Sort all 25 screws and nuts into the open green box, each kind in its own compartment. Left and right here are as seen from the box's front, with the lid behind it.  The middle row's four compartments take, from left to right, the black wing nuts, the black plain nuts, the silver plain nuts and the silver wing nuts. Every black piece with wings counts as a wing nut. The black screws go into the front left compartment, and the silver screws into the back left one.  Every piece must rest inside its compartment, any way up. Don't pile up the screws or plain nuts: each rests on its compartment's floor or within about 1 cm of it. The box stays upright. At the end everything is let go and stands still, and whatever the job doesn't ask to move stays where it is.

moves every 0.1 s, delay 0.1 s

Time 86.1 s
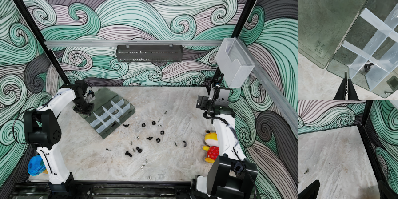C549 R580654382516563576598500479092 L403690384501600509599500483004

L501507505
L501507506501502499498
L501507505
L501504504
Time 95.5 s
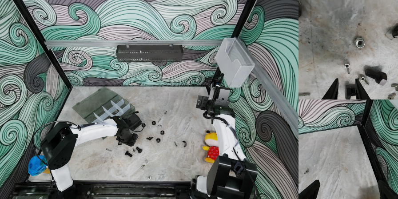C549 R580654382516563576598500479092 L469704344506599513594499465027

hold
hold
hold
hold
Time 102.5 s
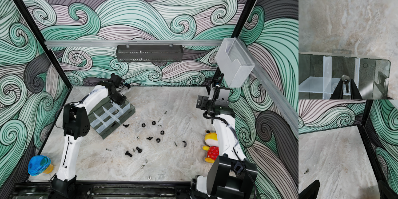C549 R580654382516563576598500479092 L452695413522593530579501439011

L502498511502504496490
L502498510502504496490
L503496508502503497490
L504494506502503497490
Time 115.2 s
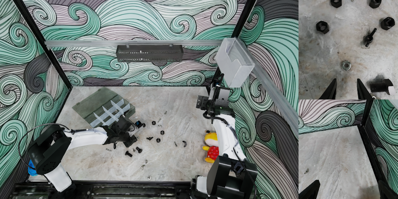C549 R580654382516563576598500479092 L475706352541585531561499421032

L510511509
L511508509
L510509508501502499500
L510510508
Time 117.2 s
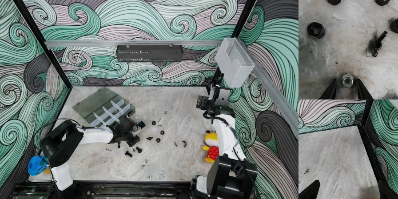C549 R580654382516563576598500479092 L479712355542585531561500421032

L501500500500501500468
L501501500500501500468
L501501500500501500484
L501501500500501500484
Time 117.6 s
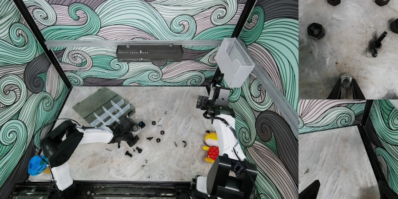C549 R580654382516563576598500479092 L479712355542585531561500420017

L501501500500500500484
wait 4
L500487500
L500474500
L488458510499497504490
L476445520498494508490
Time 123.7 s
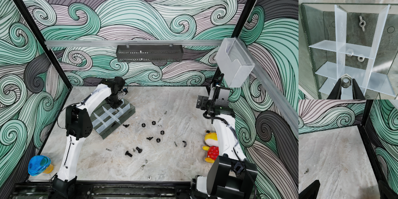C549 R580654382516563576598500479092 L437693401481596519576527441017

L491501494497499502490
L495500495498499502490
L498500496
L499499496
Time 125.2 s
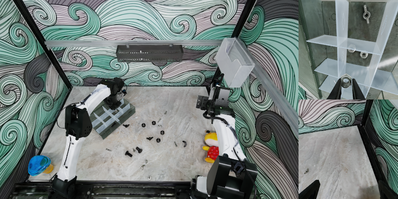C549 R580654382516563576598500479092 L434695400478596515576527441017

L500512504
L501506508504499498490
L501504510505499498490
L500507507503499498490
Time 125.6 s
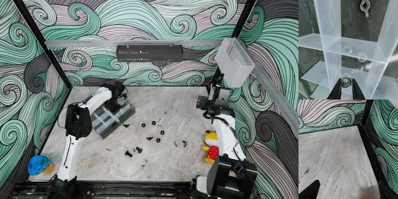C549 R580654382516563576598500479092 L434701398477596513576526440017

L499507505503499499490
L500506506503499499490
L500507505
L500506506503499499490
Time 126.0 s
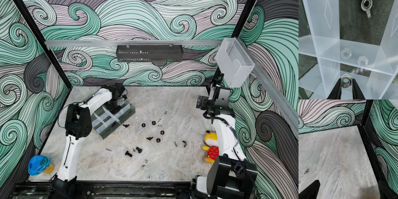C549 R580654382516563576598500479092 L434704399477596513576526441017

L500505505
L500503505
L499501504
L499500504
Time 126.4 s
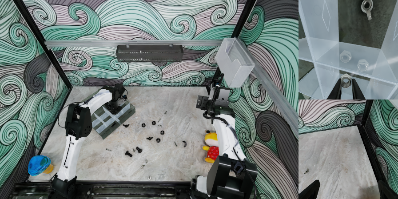C549 R580654382516563576598500479092 L434706399477596514576527441017

L499500503
L499499503
L499499503
L499499503
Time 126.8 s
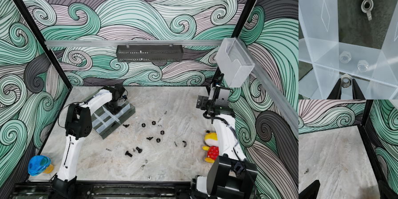C549 R580654382516563576598500479092 L434706399477596514576527441017

L499498503
L499498503
L499498503
L500498503
L500498503
L500498503
L500498503
L500498503
L500498503
L500498502
L500498502
L501498501
L501499501
hold
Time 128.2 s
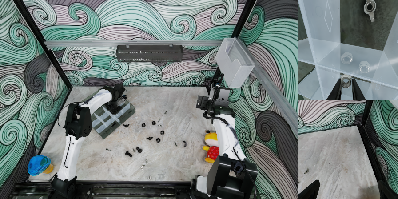C549 R580654382516563576598500479092 L434706400478596515577527442017

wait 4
L500499500500500499514
L500499500500500499508
L500499500500500499506
hold
hold
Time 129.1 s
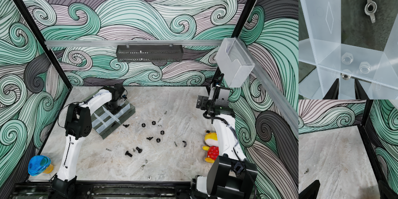C549 R580654382516563576598500479092 L434706400478596515577527442025

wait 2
L501487499
L501475499
L501454499502501499500
L502438499503501499500
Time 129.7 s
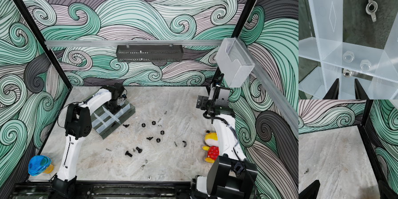C549 R580654382516563576598500479092 L434702401478596516577527442025

L513443490502496497500
L524451482502492495500
L524467477500490495500
L534483471498489493513
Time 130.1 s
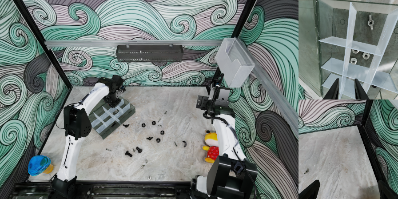C549 R580654382516563576598500479092 L437688400480596519581527449025

L540491471500486492513
L538493475501485491507
L539495475502484491500
L541497476503483490500
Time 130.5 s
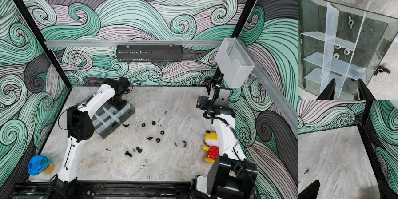C549 R580654382516563576598500479092 L447688394483597517588522457037

L538499478504484491500
L541500479505484490500
L543499480506483490500
L542499483507483490500
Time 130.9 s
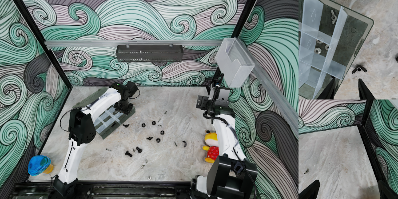C549 R580654382516563576598500479092 L458690387487598516594517471037

L543499482507483490500
L543500481508483490500
L542499482508483491500
L542500482508483491500
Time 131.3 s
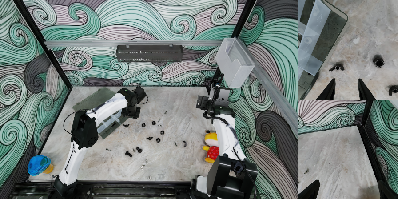C549 R580654382516563576598500479092 L470692380491598520598511486037

L541500484509483491500
L537503485508484493500
L525502490507487495500
L516507498505490497500
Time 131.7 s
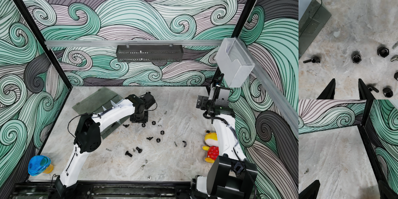C549 R580654382516563576598500479092 L483693374497597525600504500037

L507514504504493499500
L504519505503495501500
L502523504502497502500
L502524503501498503500
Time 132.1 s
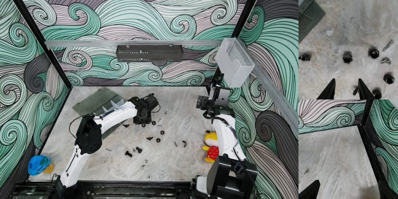C549 R580654382516563576598500479092 L487694374499596529600499507037

L501525502500498503500
L501525502500498503500
L500524501500499504500
L500523501500499504500
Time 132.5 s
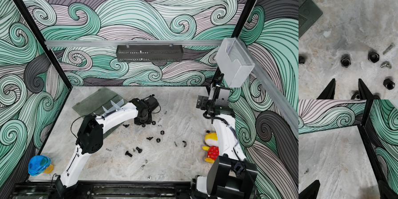C549 R580654382516563576598500479092 L488697375500596529600498509037

L499522500500499504500
L498519500500499504500
L498517499500500504500
L498515499500500504500
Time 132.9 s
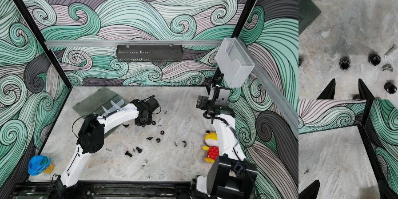C549 R580654382516563576598500479092 L488699376500595530599497510037

L497516499499500504500
L497515498499500504500
L497515498499500504500
L497515497499500504500
L497515498499500504500
L497515498499500505500
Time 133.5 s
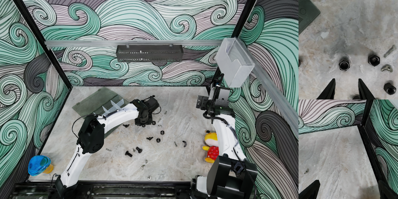C549 R580654382516563576598500479092 L488700376500595530599497510037

L497514498499500504500
L498514498499501504500
L497513498499501504500
L498513498499501504500
L498513498499501504500
L498513498499501504500
L498513498499501504500
L498513498499501504500
L498512498500500504500
L498508499500500503500
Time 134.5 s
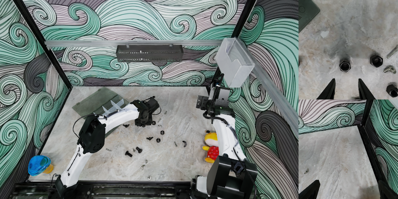C549 R580654382516563576598500479092 L488702376498596530599499510037

L498503500
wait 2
L500508500
L499514502500501501500
L500518502
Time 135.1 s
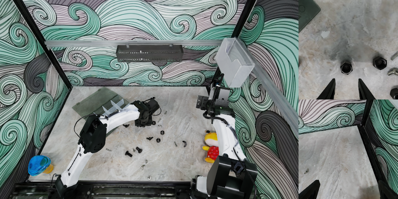C549 R580654382516563576598500479092 L487703376497595530599500510037

L499519502
L500515502
L501511503
L502510503501502500500
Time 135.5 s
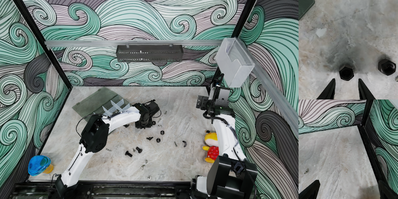C549 R580654382516563576598500479092 L487709376496596529599501510037

L501510503
L500512502
L500509502
L499506502
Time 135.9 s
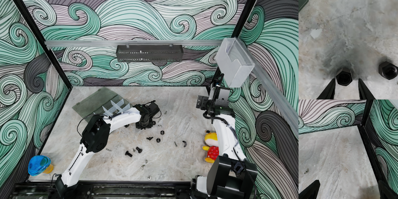C549 R580654382516563576598500479092 L488711377497595530600501509037

L499503502
L499502501
L498502501
L498502501
L498502501
L498502500
L498502500
L498502500
L498502500
L498502500
L498502500
L498502501
L498502501
L498501501
L498502500
L498502500
L498501500
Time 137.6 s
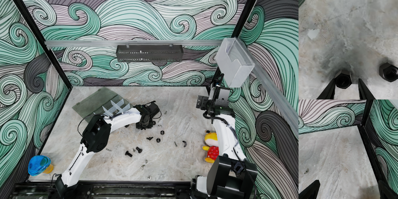C549 R580654382516563576598500479092 L488712377497595530600501509037

hold
hold
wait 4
L499500501500501500464
L499500501500500500464
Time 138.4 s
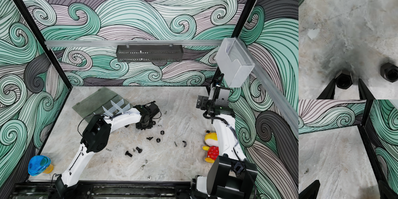C549 R580654382516563576598500479092 L488712377496595530600501508025

L500500501500500500477
L500500500500500500477
L500500500500500500477
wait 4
L500487500
L500474500
L486459502500495501490
L474445506501490501490
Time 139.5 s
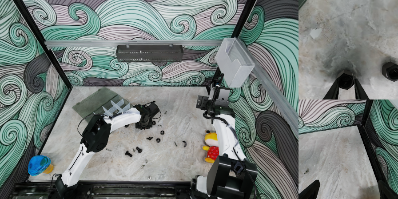C549 R580654382516563576598500479092 L487711376495596529600502508025

L461446507501486502490
L456445508502484502490
L457448508503483501490
L471459504503487500490
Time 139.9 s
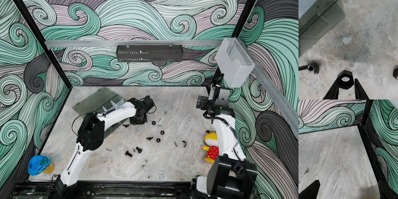C549 R580654382516563576598500479092 L474701380487596526597508521025

L472463502503487501490
L469464502503486501490
L462461503503484501490
L470462504503487500490
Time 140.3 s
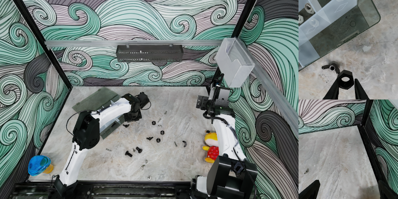C549 R580654382516563576598500479092 L467698381481595524594511531025

L466464504503486501490
L464468503503485502490
L460470503503484502490
L456471504503482502490
